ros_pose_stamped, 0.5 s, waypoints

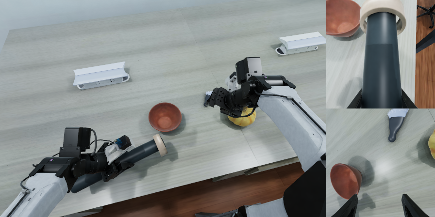R 382 -280 159, 38 20 -90, -46 -80 -38, 66. L 271 72 119, 11 -70 -70, -97 -22 7, 45. Camera 101 -12 701, 50 -12 -86, -23 -97 0
right_pose: {position: {x: 0.3816, y: -0.2804, z: 0.1593}, orientation: {x: -0.935, y: 0.274, z: -0.160, w: 0.155}}
right_gripper: {position: 0.0665}
left_pose: {position: {x: 0.2713, y: 0.0715, z: 0.1188}, orientation: {x: 0.729, y: -0.564, z: 0.281, w: 0.265}}
left_gripper: {position: 0.0453}

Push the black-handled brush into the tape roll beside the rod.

right_pose: {position: {x: 0.4339, y: -0.3149, z: 0.1324}, orientation: {x: -0.934, y: 0.321, z: -0.130, w: 0.083}}
right_gripper: {position: 0.0659}
left_pose: {position: {x: 0.2674, y: 0.0528, z: 0.1127}, orientation: {x: 0.757, y: -0.526, z: 0.315, w: 0.226}}
left_gripper: {position: 0.0000}
